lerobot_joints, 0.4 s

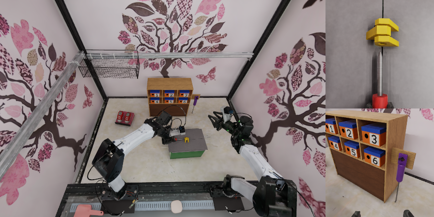R joints -9 64 35 19 -42 -7, 357 -243 256, 82 56 -14, 56 -83 1, 43. L joints -41 96 74 -41 25 39, 257 -9 141, 4 -58 -82, -100 -7 0, 14. Camera -112 77 890, 64 -2 -77, -2 -100 1
{"right_j1.pos": -8.7, "right_j2.pos": 63.9, "right_j3.pos": 34.8, "right_j4.pos": 18.7, "right_j5.pos": -42.4, "right_j6.pos": -7.4, "right_grip.pos": 46, "left_j1.pos": -40.5, "left_j2.pos": 96.2, "left_j3.pos": 73.9, "left_j4.pos": -40.9, "left_j5.pos": 24.9, "left_j6.pos": 39.4, "left_grip.pos": 14}

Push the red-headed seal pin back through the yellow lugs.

{"right_j1.pos": -8.7, "right_j2.pos": 63.9, "right_j3.pos": 34.8, "right_j4.pos": 18.7, "right_j5.pos": -42.4, "right_j6.pos": -7.4, "right_grip.pos": 46, "left_j1.pos": -42.4, "left_j2.pos": 98.0, "left_j3.pos": 75.9, "left_j4.pos": -40.6, "left_j5.pos": 24.4, "left_j6.pos": 38.2, "left_grip.pos": 9}
